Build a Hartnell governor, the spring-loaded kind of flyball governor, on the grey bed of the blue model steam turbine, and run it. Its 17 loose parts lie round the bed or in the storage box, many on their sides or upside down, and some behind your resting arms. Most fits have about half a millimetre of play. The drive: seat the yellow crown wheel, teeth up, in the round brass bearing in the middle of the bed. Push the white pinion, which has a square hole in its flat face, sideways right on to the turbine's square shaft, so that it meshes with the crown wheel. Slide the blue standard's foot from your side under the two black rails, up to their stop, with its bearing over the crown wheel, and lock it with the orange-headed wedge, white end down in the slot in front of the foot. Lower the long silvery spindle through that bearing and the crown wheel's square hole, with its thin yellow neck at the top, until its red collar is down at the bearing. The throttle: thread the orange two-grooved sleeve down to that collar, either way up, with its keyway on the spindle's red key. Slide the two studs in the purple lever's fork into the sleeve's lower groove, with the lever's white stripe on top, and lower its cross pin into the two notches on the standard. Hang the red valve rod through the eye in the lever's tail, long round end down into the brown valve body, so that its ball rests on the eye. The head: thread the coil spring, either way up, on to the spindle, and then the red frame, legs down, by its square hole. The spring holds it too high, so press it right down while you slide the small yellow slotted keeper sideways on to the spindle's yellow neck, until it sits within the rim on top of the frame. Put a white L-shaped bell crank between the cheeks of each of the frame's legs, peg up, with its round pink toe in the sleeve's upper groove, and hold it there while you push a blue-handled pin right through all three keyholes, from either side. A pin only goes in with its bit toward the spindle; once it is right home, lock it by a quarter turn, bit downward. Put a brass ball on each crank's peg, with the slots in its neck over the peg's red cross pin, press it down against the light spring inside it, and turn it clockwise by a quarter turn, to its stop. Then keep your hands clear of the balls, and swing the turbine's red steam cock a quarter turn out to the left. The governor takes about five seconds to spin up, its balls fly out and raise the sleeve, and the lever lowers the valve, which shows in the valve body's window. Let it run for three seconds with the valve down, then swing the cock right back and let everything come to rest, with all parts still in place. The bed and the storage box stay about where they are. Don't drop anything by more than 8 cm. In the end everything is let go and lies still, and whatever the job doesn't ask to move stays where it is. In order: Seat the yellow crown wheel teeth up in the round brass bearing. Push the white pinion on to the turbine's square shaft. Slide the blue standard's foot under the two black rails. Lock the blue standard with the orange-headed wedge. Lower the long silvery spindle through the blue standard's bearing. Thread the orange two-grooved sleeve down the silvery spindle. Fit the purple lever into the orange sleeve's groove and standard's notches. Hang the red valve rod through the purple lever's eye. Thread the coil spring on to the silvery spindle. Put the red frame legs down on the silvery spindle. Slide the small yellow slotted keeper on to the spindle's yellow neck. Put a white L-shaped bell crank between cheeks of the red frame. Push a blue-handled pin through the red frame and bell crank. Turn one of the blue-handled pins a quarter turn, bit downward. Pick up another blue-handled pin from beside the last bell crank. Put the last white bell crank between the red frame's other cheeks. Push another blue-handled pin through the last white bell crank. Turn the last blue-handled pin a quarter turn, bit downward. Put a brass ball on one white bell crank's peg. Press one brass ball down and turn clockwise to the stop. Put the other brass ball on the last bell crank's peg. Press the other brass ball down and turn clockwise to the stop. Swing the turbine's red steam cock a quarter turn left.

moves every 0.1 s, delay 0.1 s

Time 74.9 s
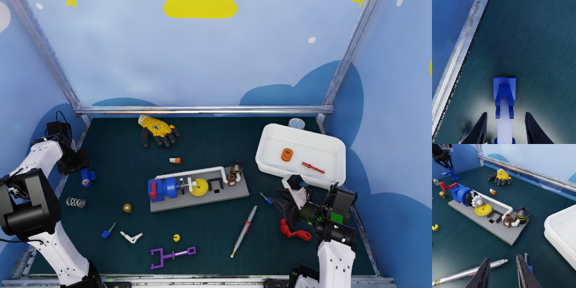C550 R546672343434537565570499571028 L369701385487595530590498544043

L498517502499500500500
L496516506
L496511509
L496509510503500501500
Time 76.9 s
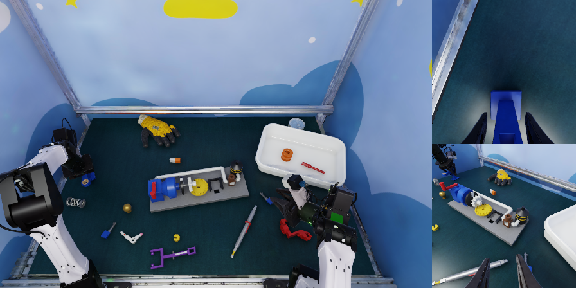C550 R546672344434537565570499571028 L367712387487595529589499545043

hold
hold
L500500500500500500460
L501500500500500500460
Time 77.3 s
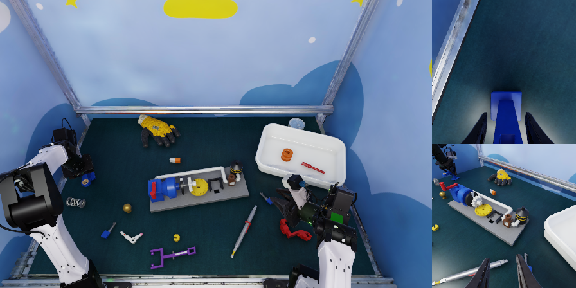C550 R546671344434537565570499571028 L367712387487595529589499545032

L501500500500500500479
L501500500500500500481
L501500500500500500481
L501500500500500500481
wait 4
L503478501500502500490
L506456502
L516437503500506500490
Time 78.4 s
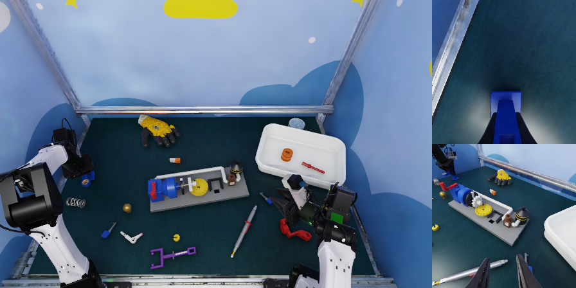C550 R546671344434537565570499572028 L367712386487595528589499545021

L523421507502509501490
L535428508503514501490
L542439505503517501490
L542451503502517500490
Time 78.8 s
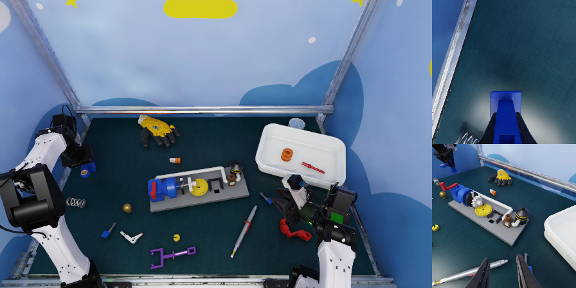C550 R546671344434537565570499572028 L374698389489596527593499538021

L543461504502518500490
L543463508503519500490
L542466509504518500490
L543468510505519500490
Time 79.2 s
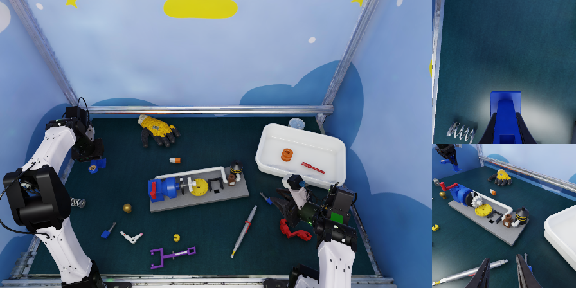C550 R546671344434537565570499572028 L387692391494596526598500522021

L544471509505519500490
L542474508504519500490
L544474508505519499490
L545476508505520499490
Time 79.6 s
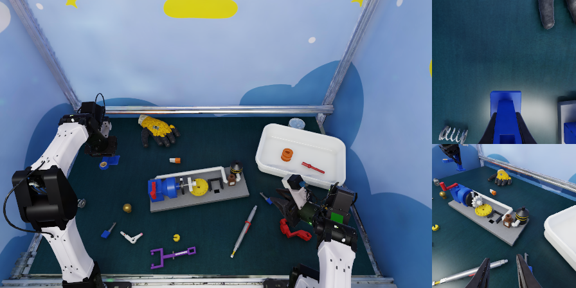C550 R546671344434537565570499572028 L400689393499596527600500504021

L543479507504519499490
L545481505503519499490
L546482505503519499490
L544485503503518498490
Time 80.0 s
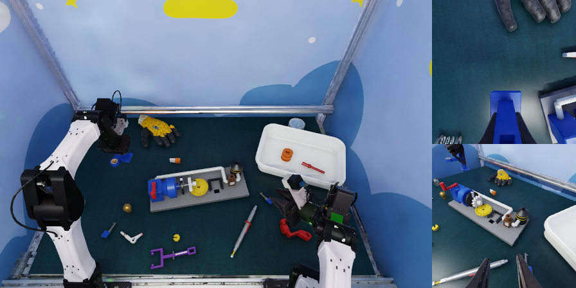C550 R546671344434537565570499572028 L414686394504596527599500486021

L546485501503519498490
L546485500503520498490
L545484500503519498490
L546484498503519498490
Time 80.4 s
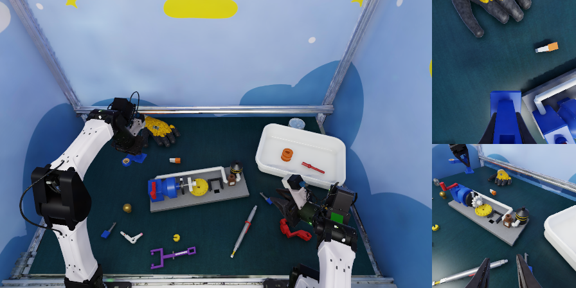C550 R546671344434537565570499572028 L427686394509596526595500469021

L547485496503519498490
L545485495503519498490
L546485493503519497490
L547485492503520497490
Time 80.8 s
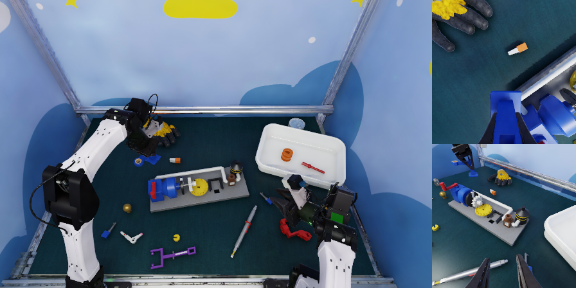C550 R546671344434537565570499572028 L441685392513596524588499452021

L545485491503519497490
L546485490503519497490
L546486488503520497490
L544486488503519497490
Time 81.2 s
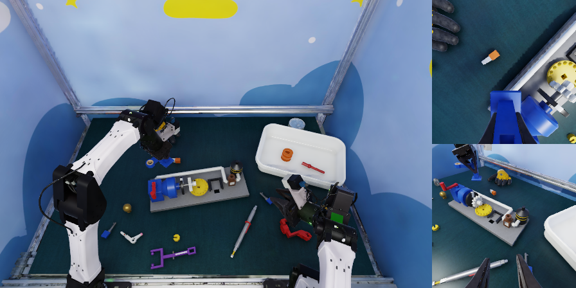C550 R546671344434537565570499572028 L454685389518596521578499437021

L545487485502519496490
L545487484502519496490
L544487483502519496490
L545488481502520496490
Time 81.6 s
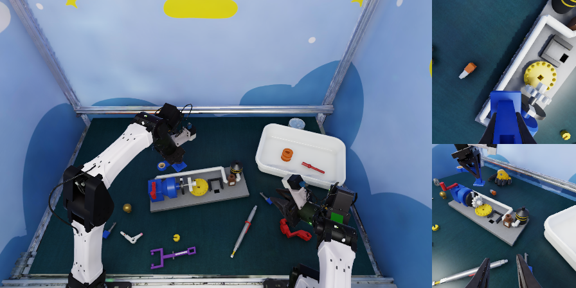C550 R546671344434537565570499572028 L467685384522596517566499424021

L545489479502520496490
L544489479502519496490
L543491478502519495490
L543492478502519495490
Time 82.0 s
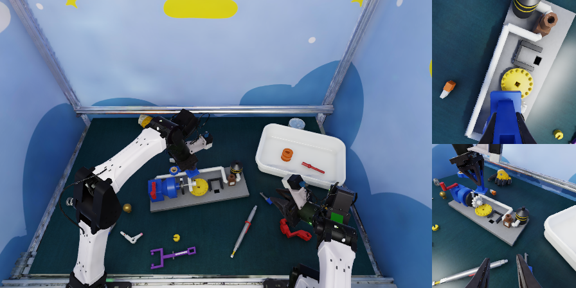C550 R546671344434537565570499572028 L480686377525596513551498414021

L543493478502519495490
L543500480503518495490
L543506482503518494490
L541510484503516494490
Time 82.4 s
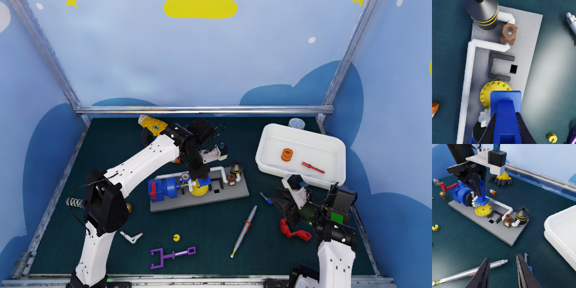C550 R546671344434537565570499572028 L492689370527596508535498406021

L533518488502513495490
L525522492501510495490
L519521495501508495490
L518515498502507494490
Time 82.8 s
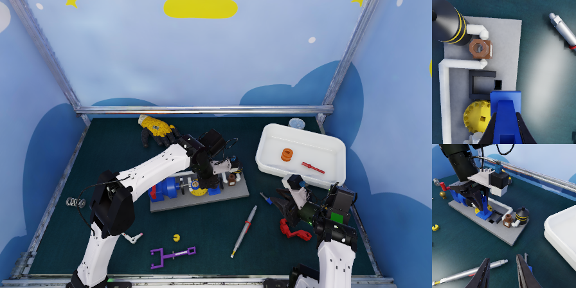C550 R546671344434537565570499572028 L499698365528596505525498403021

L518508500503506494490
L517501500502505494490
L515500500502505494490
L512500499501504495490
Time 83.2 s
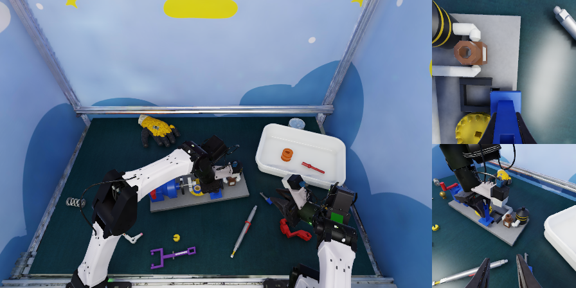C550 R546671344434537565570499572028 L501703365529596505522499402021

L510502499501503495490
L510501499501503496490
L510501499501503495490
L510500499501503495490
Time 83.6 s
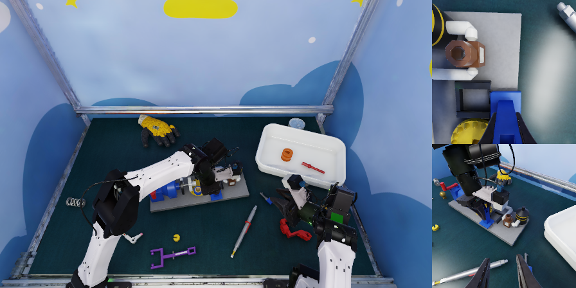C550 R546671344434537565570499572028 L501706365529596505522499402021

L510499499501503496490
L510496499501503496490
L508495498500503497490
L508496498500503497490
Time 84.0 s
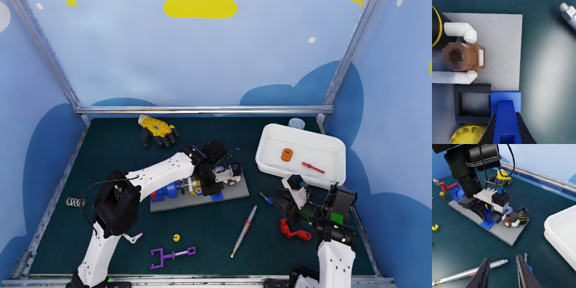C550 R546671344434537565570499572028 L502707365530595506522499402021

L507496498500503497490
L507496498500503497490
L507496498500503497490
L506496498500502497490
L504496500
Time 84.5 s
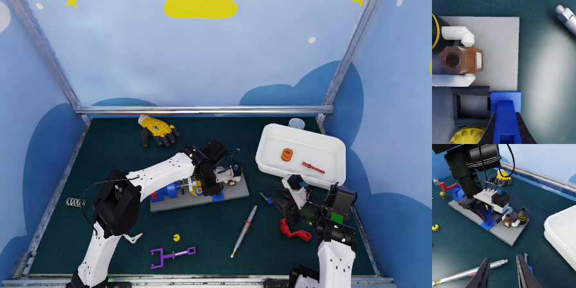C550 R546671344434537565570499572028 L503707365531595505520499402021

L503496501
L501496501
L500497501
L500497502
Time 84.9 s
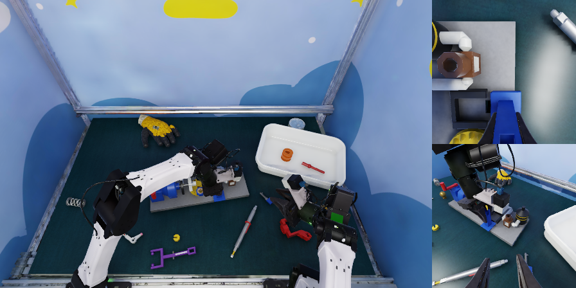C550 R546671344434537565570499572028 L504707364533594504519498402021

L500497502
L500497501
L500497501
L500497501
L500497501
L500497501
L500497501
L500497501
L501497501
L501497500
L501498500
L500497501
L500498501
L498498502499500500490
L496498503498500500490
L496500503
L495505502497500501490
L494508500497500502490
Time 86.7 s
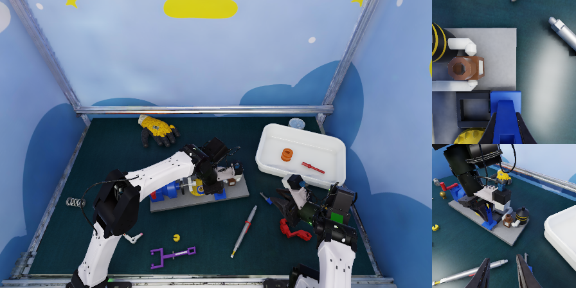C550 R546671344434537565570499572028 L504705365534594505519498402021

L495509499497501502490
L496509499497501502490
L496509499497501502490
L496509499497500502490
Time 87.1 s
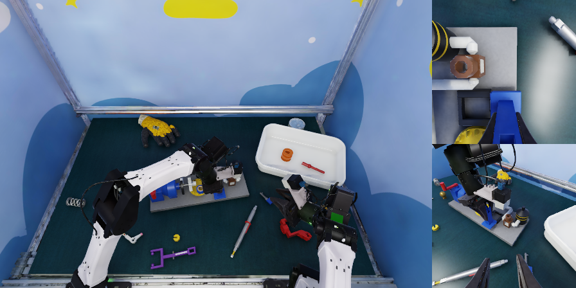C550 R546671344434537565570499572028 L504704365534594505518498402021

L495511499497500502490
L496511499497500502490
L497510499
L498507499
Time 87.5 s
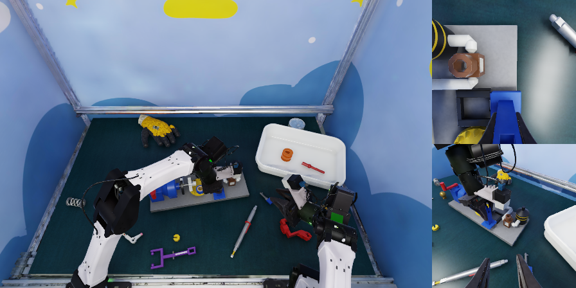C550 R546671344434537565570499572028 L503706365534594503518497402021

L499502499
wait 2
L499499502
L499499504
L498498506501500500490
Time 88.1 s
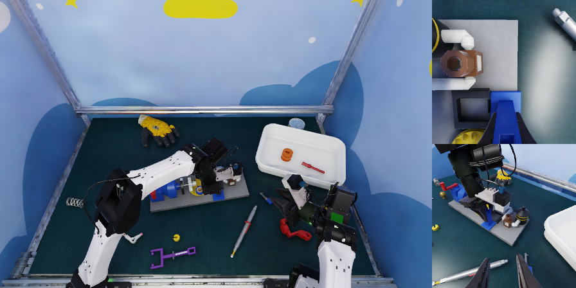C550 R546671344434537565570499572028 L503707365533594502518496402021

L499498508
L499499509502499500490
L500498511
L499498511
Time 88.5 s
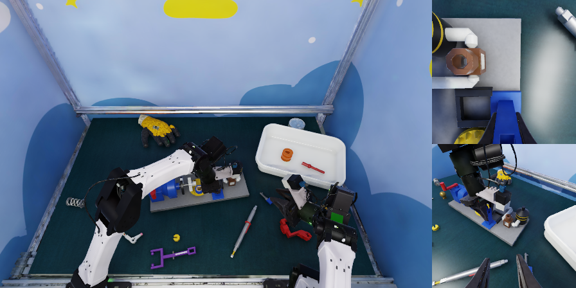C550 R546671344434537565570499572028 L502707366533595502518495402021

L500498512503499500490
L500498510503500500490
L500498507
L500498506
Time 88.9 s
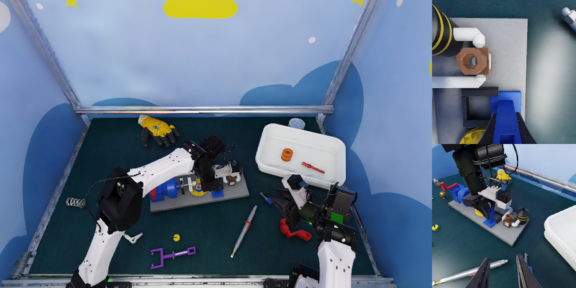C550 R546671344434537565570499572028 L502707368533594502519496402021

L501498505
L501498505
L501498505
L501498505
L501498505
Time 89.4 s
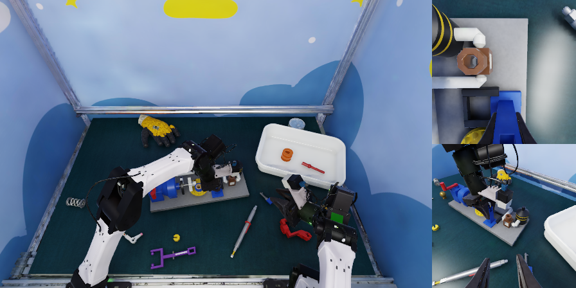C550 R546671344434537565570499572028 L502707369532595502518496402021

L501498504
L501498503
L501498502
L501498502
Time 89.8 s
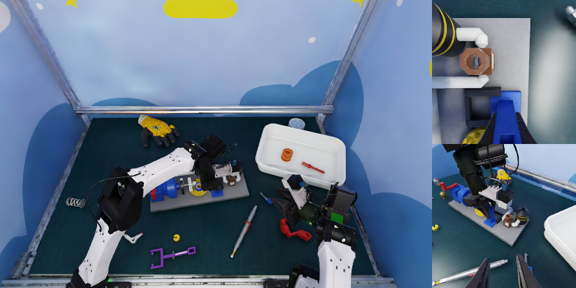C550 R546671344434537565570499572028 L502707369532595503519497402021

L501498502
L501498502
L501498502
L501498501
L501498501
L501498501
L501498501
L501498501
L501498501
L501498501
L501498501
L501498501
L501498501
L502499499501500499516
L503500498501501500516
L503500498501501500515
L497503492
L495504489497501503500
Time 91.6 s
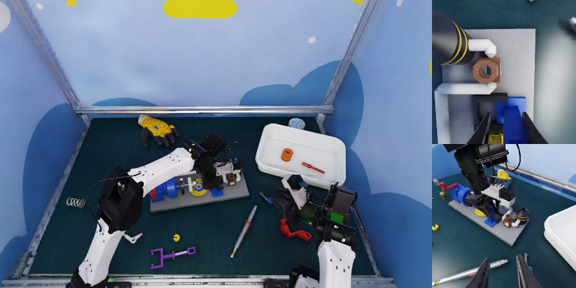C550 R546671344434537565570499572028 L504706372535593507519501402036

L494505489497501504500
L494504488496501504500
L494505488496501504500
L494505488496501504500
L493504490496500504500
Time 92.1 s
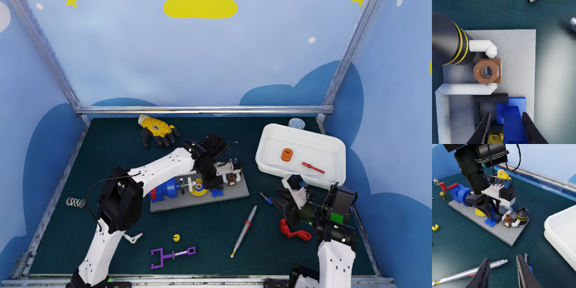C550 R546671344434537565570499572028 L504706372535593507518501402036

L494504492497500503500
L496503493
L498502495
L499501497
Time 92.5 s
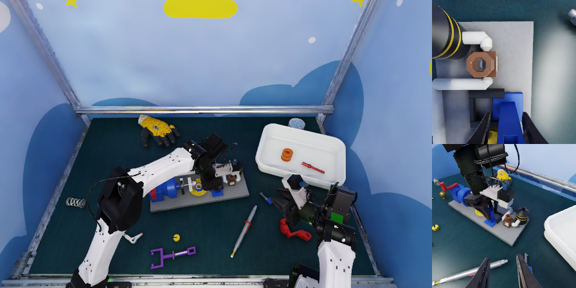C550 R546671344434537565570499572028 L502707370532594505519499402036

hold
hold
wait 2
L498504500502500500500
L496508501503500500500
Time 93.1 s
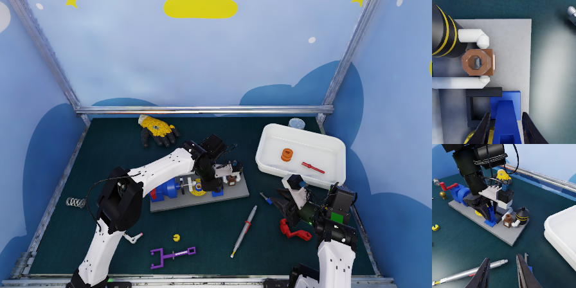C550 R546671344434537565570499572028 L502707369532595504518498402036

L495510502505500500500
L498509506506500499500
L499504512507500499500
L501500517506499498500
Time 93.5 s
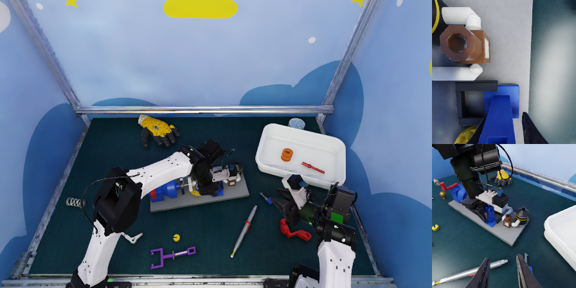C550 R546671344434537565570499572028 L499711368530595506519500402036

L501497519506499498500
L500497519505499498500
L499497522504499498500
L498497526504499498500
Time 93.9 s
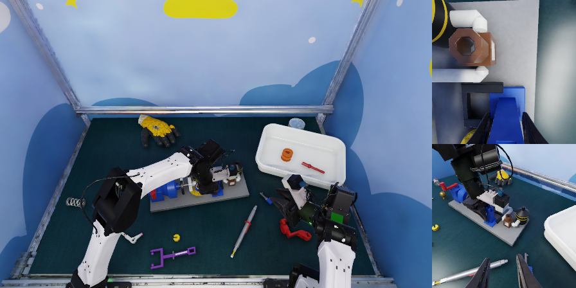C550 R546671344434537565570499572028 L499711370530595509519503402036

L498497528504499499500
L498502525503499500500
L498508521
L497515515
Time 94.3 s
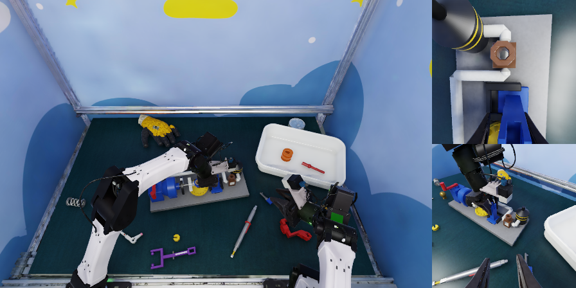C550 R546671344434537565570499572028 L499706375533593514519507402036

L496517514
L496516515500499502500
L495515518
L495515518
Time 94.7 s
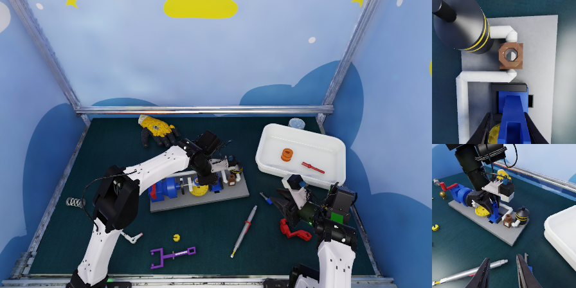C550 R546671344434537565570499572028 L499706377533594514519508402036

L496515516
L496515515
L496515515
L496515515
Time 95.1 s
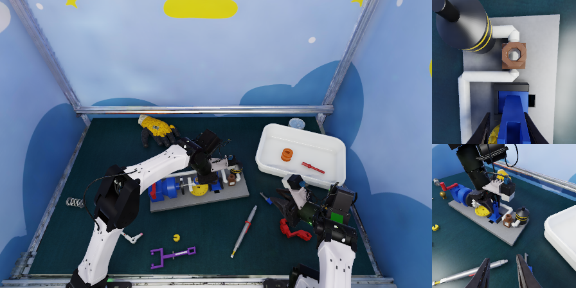C550 R546671344434537565570499572028 L499706378532594513519507402036

L496515515
L496515515
L496514514
L496512514502498501500
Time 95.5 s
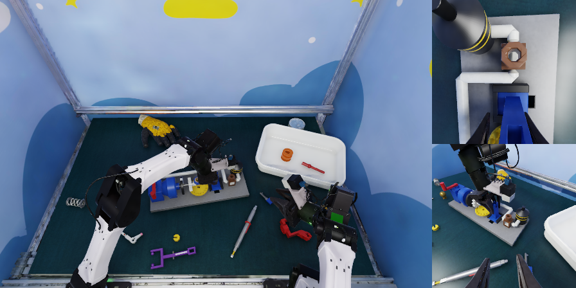C550 R546671344434537565570499572028 L499707378533594511518505402036

L496508514503498501500
L496508514504497501500
L496507513504497501500
L497507513504497501500
L500509502501499501500
L503511490498501501500
L500499491
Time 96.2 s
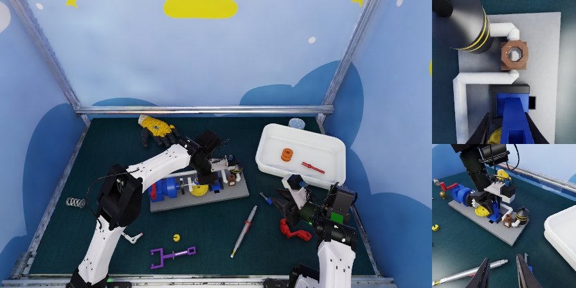C550 R546671344434537565570499572028 L499708378533594510518504402037

L498488492499500501500
L497475491
L496464491
L490446492498501500500
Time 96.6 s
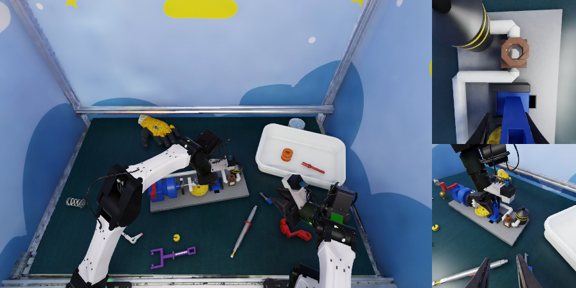C550 R546671344434537565570499572028 L498707378532594510518504402037

L484432492497502499500
L474437499496505496500
L466449507495506495500
L464464510494507494500
